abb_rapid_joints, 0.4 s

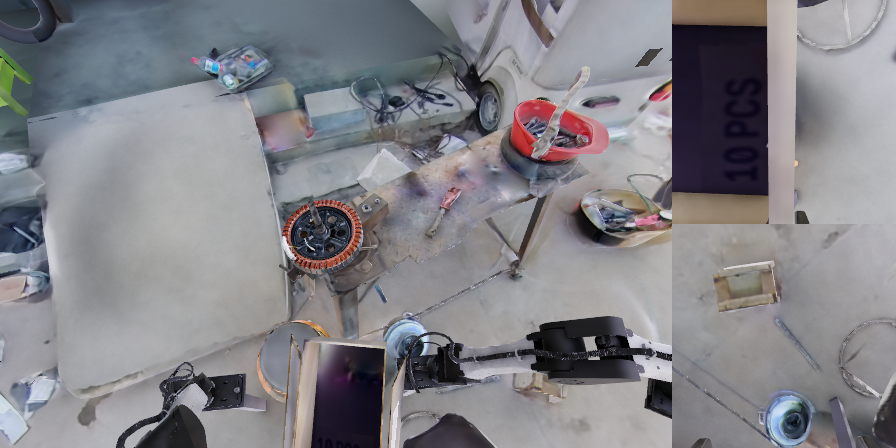R joints -103 114 101 -62 0 20, -102 -742 692, -6 -25 -97, -84 54 -9, 65. L joints -140 115 75 -44 -27 -36, -245 7 591, 21 -41 -89, -94 15 -30, 6. Camera -96 -50 1529, 52 -3 -86, -9 -100 -2
T_ROB_R: MoveAbsJ [-103.1,114.3,101.4,-62.1,0.1,20.1], vmax, fine, tool0;
T_ROB_R: g_MoveTo 65.3;
T_ROB_L: MoveAbsJ [-140.2,114.8,75.2,-44.0,-27.0,-36.2], vmax, fine, tool0;
T_ROB_L: g_MoveTo 5.7;

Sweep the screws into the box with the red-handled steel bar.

T_ROB_R: g_MoveTo 66.2;
T_ROB_L: MoveAbsJ [-139.6,121.5,70.3,-42.6,-22.9,-43.8], vmax, fine, tool0;
T_ROB_L: g_MoveTo 0.0;
